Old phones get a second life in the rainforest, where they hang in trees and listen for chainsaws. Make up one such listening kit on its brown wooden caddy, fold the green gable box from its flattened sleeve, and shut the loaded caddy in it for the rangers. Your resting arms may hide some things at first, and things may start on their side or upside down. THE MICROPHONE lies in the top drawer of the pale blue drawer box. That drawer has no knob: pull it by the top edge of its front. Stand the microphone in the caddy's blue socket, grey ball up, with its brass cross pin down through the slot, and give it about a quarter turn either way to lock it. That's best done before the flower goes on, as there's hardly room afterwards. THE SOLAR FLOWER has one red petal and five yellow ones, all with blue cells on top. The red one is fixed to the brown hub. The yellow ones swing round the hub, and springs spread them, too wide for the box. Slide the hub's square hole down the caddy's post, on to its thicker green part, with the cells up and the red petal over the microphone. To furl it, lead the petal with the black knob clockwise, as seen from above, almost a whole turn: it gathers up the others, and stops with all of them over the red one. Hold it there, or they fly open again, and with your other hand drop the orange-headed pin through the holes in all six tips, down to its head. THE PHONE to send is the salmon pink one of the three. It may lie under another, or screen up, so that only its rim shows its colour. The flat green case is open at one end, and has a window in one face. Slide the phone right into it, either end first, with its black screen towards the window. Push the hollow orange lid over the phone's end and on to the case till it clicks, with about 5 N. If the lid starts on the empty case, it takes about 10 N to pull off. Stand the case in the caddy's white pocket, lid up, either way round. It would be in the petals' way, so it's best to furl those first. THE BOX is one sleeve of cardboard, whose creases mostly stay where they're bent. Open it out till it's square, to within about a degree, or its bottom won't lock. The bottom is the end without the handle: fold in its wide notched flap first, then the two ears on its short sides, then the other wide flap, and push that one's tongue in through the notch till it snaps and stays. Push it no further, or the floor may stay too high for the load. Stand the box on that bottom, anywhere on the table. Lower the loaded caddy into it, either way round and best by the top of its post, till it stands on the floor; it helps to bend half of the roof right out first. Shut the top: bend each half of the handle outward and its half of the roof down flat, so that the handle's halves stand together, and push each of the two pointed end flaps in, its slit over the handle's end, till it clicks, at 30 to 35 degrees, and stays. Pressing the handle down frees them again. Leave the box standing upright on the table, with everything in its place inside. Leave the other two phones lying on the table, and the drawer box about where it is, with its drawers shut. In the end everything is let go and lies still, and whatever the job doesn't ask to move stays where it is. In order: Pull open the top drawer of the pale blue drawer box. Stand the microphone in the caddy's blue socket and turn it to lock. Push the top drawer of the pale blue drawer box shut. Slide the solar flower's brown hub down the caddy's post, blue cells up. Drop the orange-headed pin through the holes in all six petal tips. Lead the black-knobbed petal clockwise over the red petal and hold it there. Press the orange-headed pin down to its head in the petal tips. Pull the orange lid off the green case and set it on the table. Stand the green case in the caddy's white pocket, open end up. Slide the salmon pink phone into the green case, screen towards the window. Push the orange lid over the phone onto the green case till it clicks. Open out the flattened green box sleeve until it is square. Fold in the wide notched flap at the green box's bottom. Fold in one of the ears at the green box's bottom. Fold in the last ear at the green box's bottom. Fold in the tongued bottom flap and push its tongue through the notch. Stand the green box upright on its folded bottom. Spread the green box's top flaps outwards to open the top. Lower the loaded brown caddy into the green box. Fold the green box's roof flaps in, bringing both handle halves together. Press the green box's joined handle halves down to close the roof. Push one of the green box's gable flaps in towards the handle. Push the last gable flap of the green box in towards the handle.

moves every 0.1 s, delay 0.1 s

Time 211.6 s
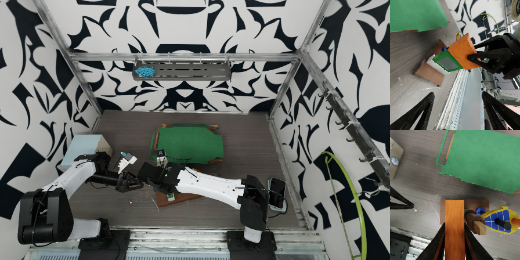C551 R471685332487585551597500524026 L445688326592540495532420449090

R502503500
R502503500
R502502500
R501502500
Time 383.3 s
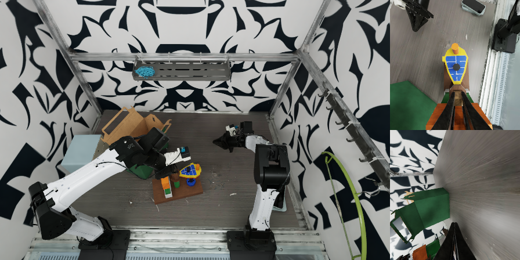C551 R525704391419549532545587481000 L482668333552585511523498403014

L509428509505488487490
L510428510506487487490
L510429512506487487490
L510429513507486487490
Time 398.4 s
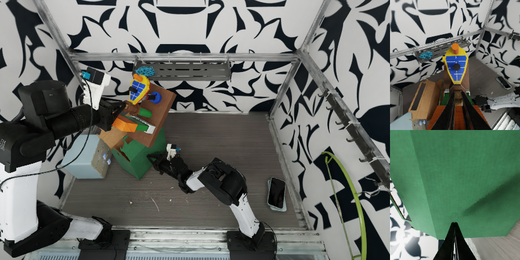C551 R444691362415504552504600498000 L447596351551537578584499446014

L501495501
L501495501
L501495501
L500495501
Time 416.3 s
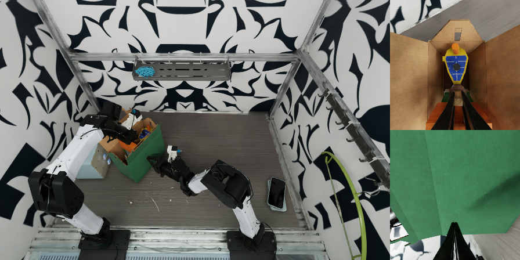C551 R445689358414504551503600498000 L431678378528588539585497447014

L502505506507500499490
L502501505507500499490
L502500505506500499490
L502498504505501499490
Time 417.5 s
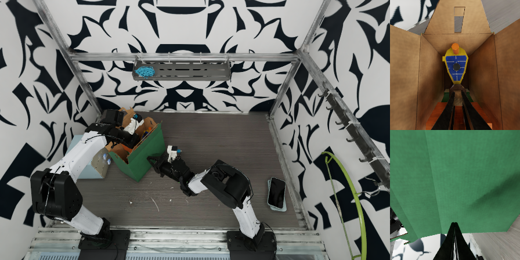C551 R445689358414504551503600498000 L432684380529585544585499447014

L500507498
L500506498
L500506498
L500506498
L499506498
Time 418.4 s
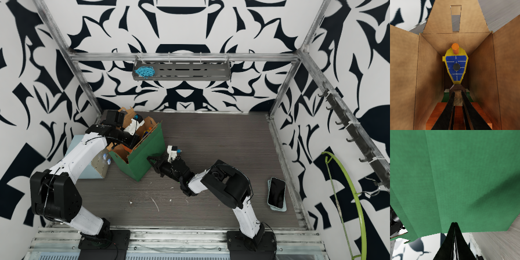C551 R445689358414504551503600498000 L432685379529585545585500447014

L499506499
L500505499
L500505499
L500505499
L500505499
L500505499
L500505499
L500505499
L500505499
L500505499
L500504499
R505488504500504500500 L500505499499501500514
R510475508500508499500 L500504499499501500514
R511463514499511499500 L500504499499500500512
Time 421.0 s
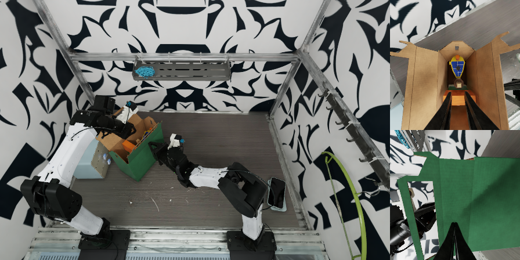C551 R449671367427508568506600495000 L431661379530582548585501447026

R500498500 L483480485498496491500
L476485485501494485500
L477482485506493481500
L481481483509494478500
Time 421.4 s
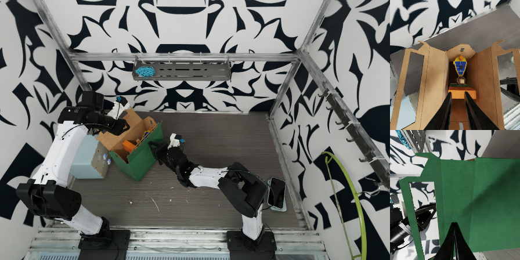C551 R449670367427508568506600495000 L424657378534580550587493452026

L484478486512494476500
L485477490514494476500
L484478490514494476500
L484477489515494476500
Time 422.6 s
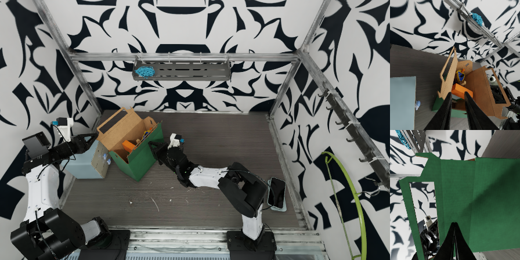C551 R449670367427508568506600495000 L396656365551529581578444471026

L492499491510503487500
L496501495509505490500
L495512496506504489500
L494507498504503492500
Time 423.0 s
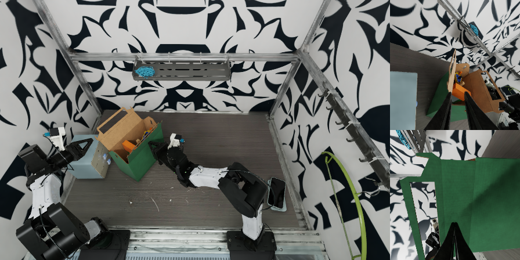C551 R449670367427507568506600496000 L391660362553515583568435468026

L499504501504503495500
L502501502504504498500
L504506502502503498500
L504507503501503497500
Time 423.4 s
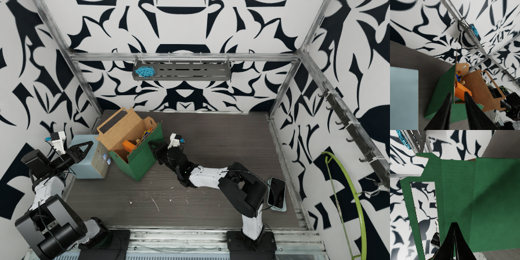C551 R449670367427507568506600496000 L390665363556509582563431465026

L504506502500503498500
L504504502500503498500
L504504502
L505505502500502498500
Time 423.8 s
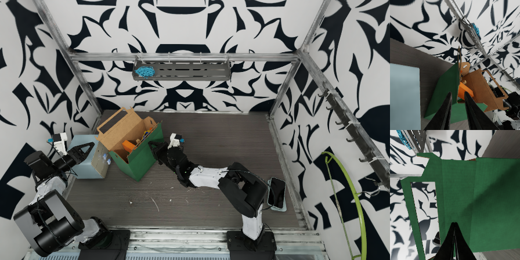C551 R449670367427507568506600496000 L390668364557508582561429465026

L505506502500502498500
L504504501
L503499501
L503497500
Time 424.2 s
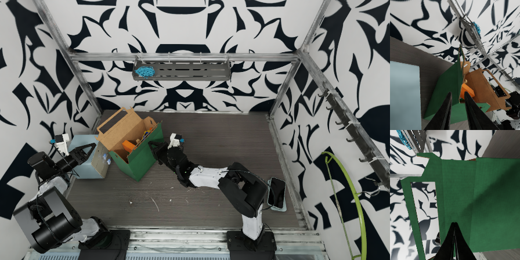C551 R449670367427507568506600496000 L390670364558508581560428464026

L503498500
L504499500
L504499500
L503499500
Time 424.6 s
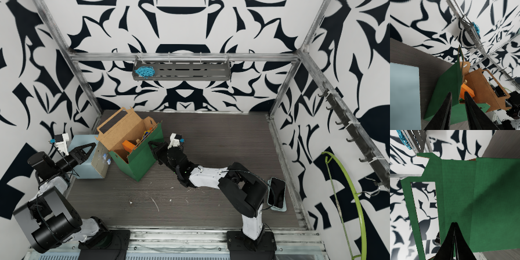C551 R449670367427507568506600496000 L390669364558507581560429464026

hold
hold
hold
R494497501 L507501504500501501500
R487494502 L513502509500502503500
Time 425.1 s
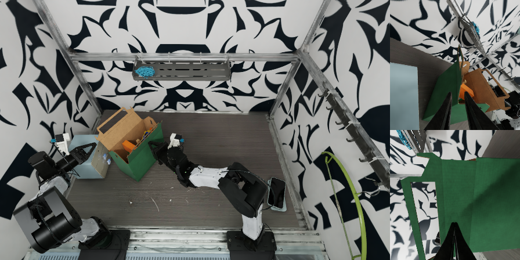C551 R449670367427507568506600496000 L391669364559507580559428463026

R482494505 L515503513500502503500
R478502506 L511503517500499503500
R478518508496500496500 L506503519501497503500
R477532510495501493500 L504503521501496502500
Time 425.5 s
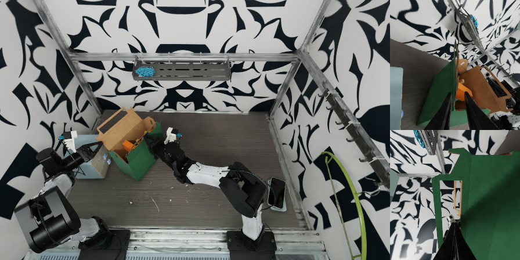C551 R445659369426499568499600501000 L398670367563508577558429460026

R478539510494501492500 L500501516501496502500
R479538509495500493500 L496499511501496502500
R484535505495500493500 L493498507501496502500
R489536502494500493500 L493498506501496502500
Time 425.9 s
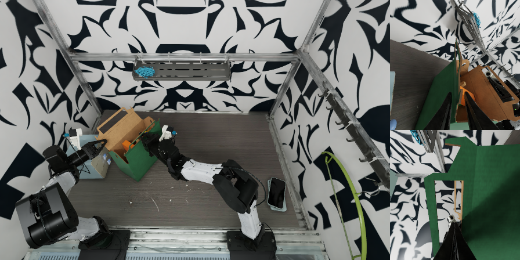C551 R440660372427499568499600501000 L400671370563509577558429461026

R492536500494500492500 L493498505501496502500
R493536500494500492500 L494498505501497501500
R501530495494500492500 L495497504501497501492
R509525490494500492500 L496497503501498501492
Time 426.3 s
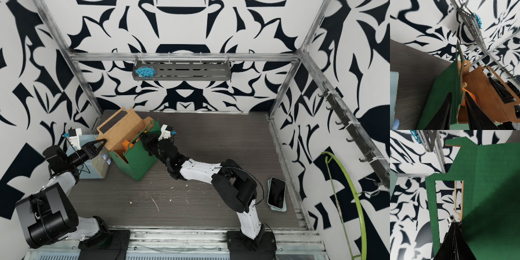C551 R439660373427498568499600501000 L399671371562509578559429462025

R509525490494500492500 L498497502501499501485
R508525491495500492500 L499497502501500501487
R503522495495500494500 L499497501501500501490
R502521496496500494500 L499498501501500500494
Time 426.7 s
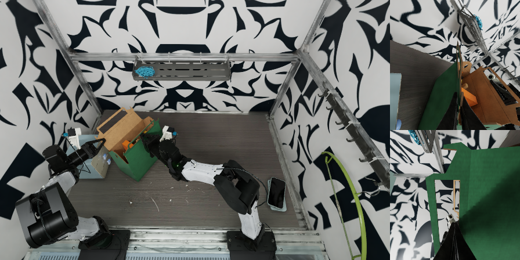C551 R441661371427501568500600500000 L399671372560509579560430462004

R502521495496500494500 L502497498504500506500
R502522496496500494500 L505495497509501513500
R501521496496500494500 L507494495512501519500
R500521497496500495500 L508492494515500523498
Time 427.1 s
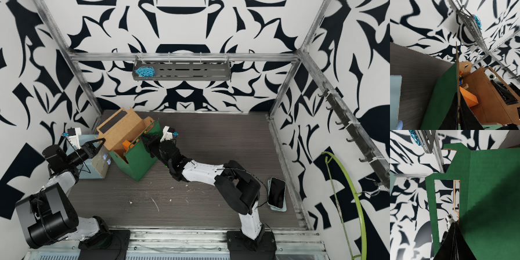C551 R442661371427501568501600499000 L399670372560509579563433460002

R499520498496499495500 L509493493516500525498
R499520498496499495500 L510494493516500525498
R498519498496499495500 L511494492517500525498
R498518499497499495500 L511495492517501526498
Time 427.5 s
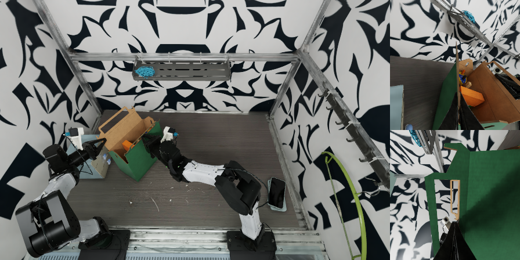C551 R442661371427501569501600499000 L401669370558511581575453453002

R498518499497499495500 L511496491517501526498
R498516499497499496500 L512496491517501526498
R498515499497499496500 L512498490517501526498
R498515499497499496500 L512499490517501525498
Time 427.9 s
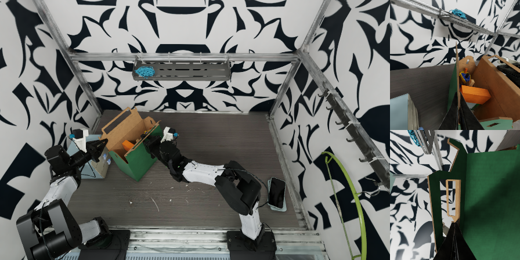C551 R442661371427502569501600499000 L404668369556513582582479448002

R498514499497499496500 L512500490517501525498
R498514499497499496500 L512500490517501525498
R498514499497499496500 L509501492512502519498
R498514499497499496500 L509501492512502518498
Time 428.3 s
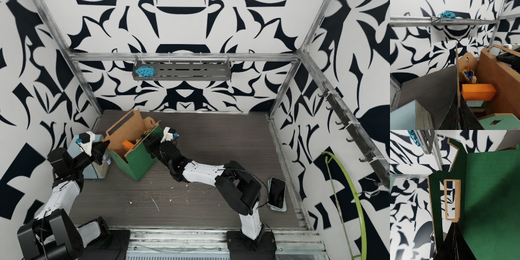C551 R442661371427502569501600499000 L406668367553513584584505446002

R498514499497499496500 L509502492512502518498
R499514500497499496500 L509502492511502517498
R499514500497499496500 L509503492512502518498
R499514500497499496500 L510503491512502519498
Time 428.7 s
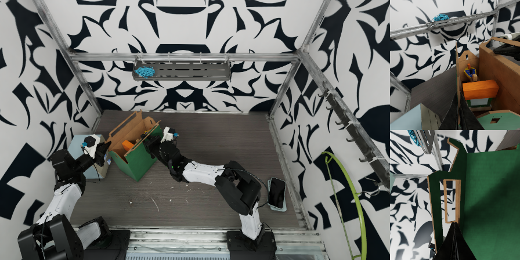C551 R442661370427502569501600499000 L408668366551513585582521447002

R499514500497499496500 L509503491512502517498
R498514500497499496500 L507503493509502512498
R498514500497499496500 L505502494506502508498
R499514500497499496500 L505501495504502505498
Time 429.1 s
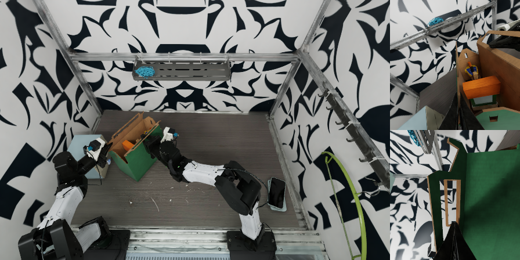C551 R442661370427502569501600499000 L409668365550512586578536449002

R499514500497500496500 L504501495503502504498
R499514500497500496500 L504501495503502504498
R499514500497499496500 L504501495502502503498
R499514500498499496500 L504501496
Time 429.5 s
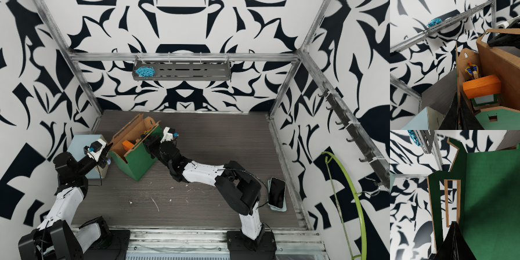C551 R442661370427502569501600499000 L410669365550512586577540450002

R499514500498500496500 L504500496
R499514501498500496500 L504500497
R499514501498500496500 L503500497
R500514501498500496500 L503500498
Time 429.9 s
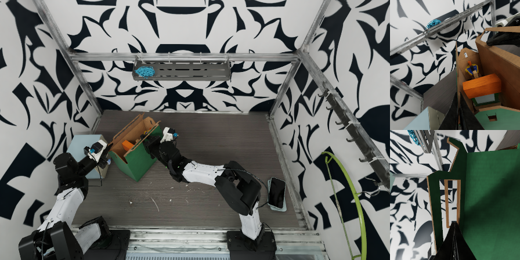C551 R442661370427502569501600499000 L410669365549512586576542451002

R500514501498500496500 L503500498
R500514501498500496500 L503500498
R500514501498500496500 L503500498
R500514501498500496500 L503500498
R500514501498500497500 L503500498
R500514501498500496500 L503500499
R500514501498500497500 L503500499
R500514501498500497500 L502501499
R500513502498500497500 L502501499
R500514502498500496500 L502501499
R500514502498500496500
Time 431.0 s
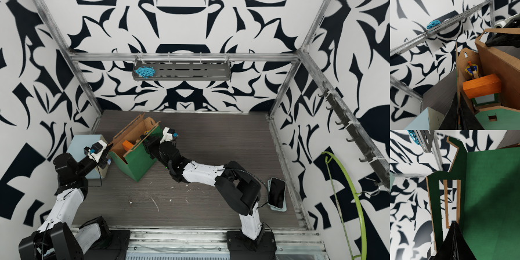C551 R441661370427502568501600499000 L410668364550512586576542450002

R500514502498500496500
R501514502498500497500
R501513503498500497500
R501513503498500497500 L499502501
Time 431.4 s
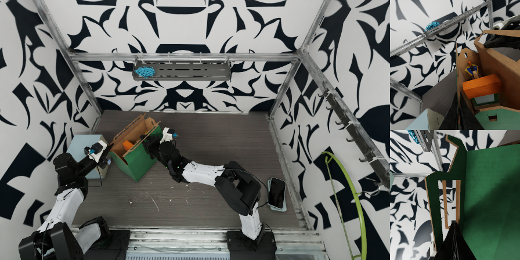C551 R441662369427502568501600499000 L411668364552511585575542449002

R501513503498501497500 L499502501
R501513503498501497500 L498502501
R501513503498501497500 L498502501
R503509501498501497500 L498502501
R504506498498501497500 L498502501
R507504495498501497500 L498503501
R509503492498501497500 L498503501
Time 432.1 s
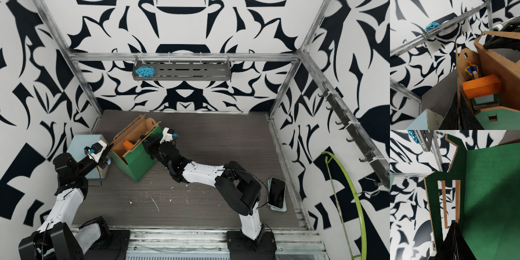C551 R441662369427502568502600499000 L411668364552511585575541448002

R511503491498501497500 L498503501
R512502490498501498500 L497503501
R512502490 L498503502
R512503489 L498503502
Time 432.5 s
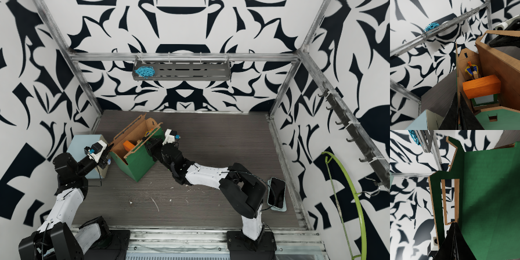C551 R445662367427504568503600498000 L411668364553511584575541448002

R512503489 L498503501
R511503489 L498503501
R506501491
R501498493
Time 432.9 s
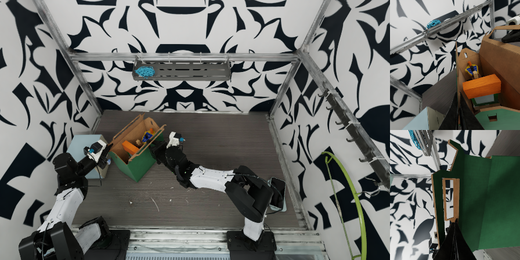C551 R449663364428506569505600496000 L410669364550512586576540450002

R495500497499498499500 L502500499
R492504500498497498500
R490508501497496496500
R488512503496495495500
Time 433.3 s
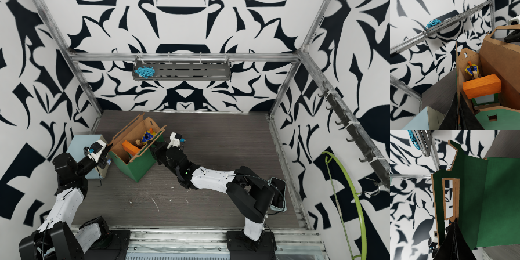C551 R450664364428507569506600496000 L410669364550512586576540450002

R487517504495494494500
R486521505494493493500
R487527506493493492500
R488532506492493490500
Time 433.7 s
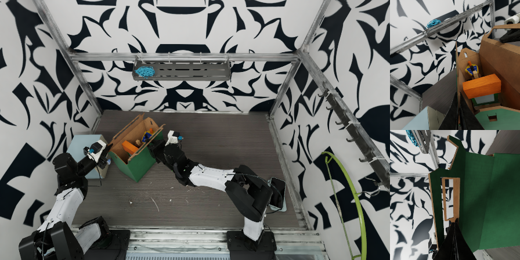C551 R447662365426508567507600495000 L410669364550512586576540450002

R491533504492494491500
R495534501492496491500
R495535502493497491500
R493536503493497491500
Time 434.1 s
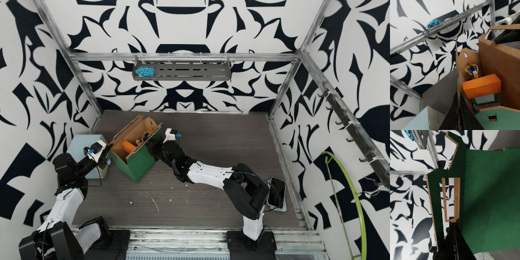C551 R445662367424509565507600494000 L410669364550512586576541450002

R490537505493497491500
R490538505493497491500
R491539505492498490500
R492540504492498490500
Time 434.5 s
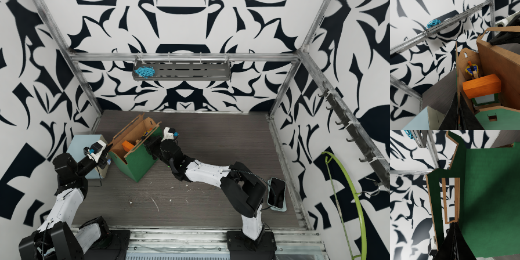C551 R442662368424508564506600495000 L410669364550512586576541450002

R492541504492498490500
R492542504492498490500
R493543504492498490500
R493544504492498490500
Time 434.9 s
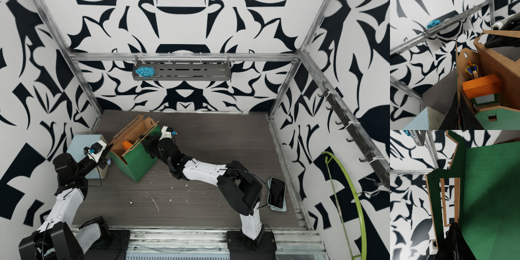C551 R440662370424508564506600495000 L410669364550512586576541450002

R494544504492498490500
R494543504493499490500 L497501501
R495505506 L497501501
R496482506504500505500 L498500501
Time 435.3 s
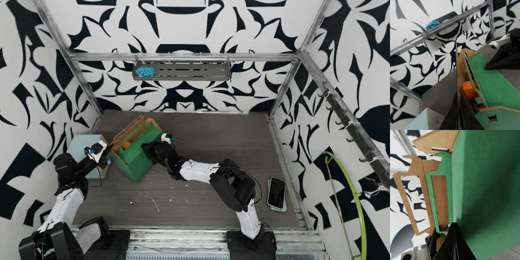C551 R439679369425525561520597485000 L411668364551512585575542449002

R496482506504500505500 L498500501
R496482506504500505500 L498500501
R496482506504500505500
R496482506504500505500
R497482506504500505500
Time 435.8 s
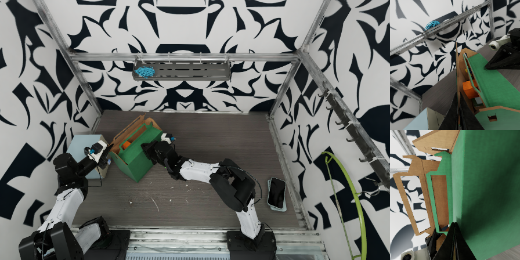C551 R439679370425525561520597484000 L410669364551512585576541449002

R497482505504500505500
R498484505504501505500
R499484504504501505500
R499484504503501504500
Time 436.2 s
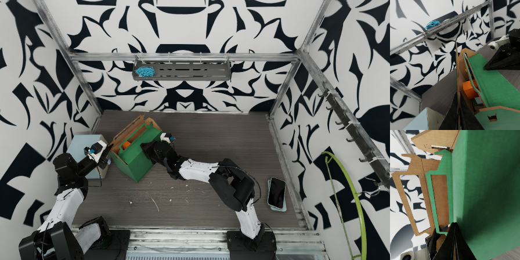C551 R438679370424525560520597485000 L410669364551512585576541449002

R500485503503501504500
R500485502503501504500
R499485502503501504500
R500485502503501504500
R500486502503500504500
R500486502503500504500
R499486501503500504500
R499488500502500503500
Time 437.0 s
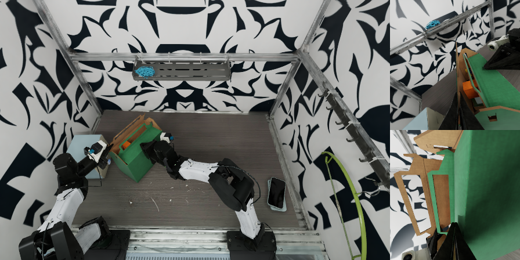C551 R437678370424523561519597486000 L410669364551512585576541449002

R499491500
R500493500
R500493500
R500494500
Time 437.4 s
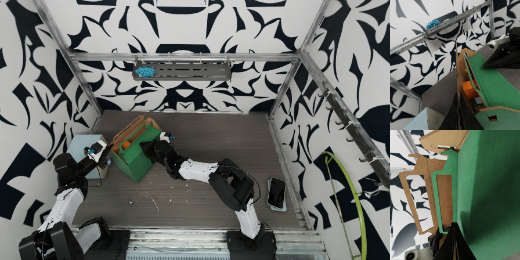C551 R437677370424522561517598487000 L410669364551512585576541449002

R500495500
R500496500
R501496500
R501497500
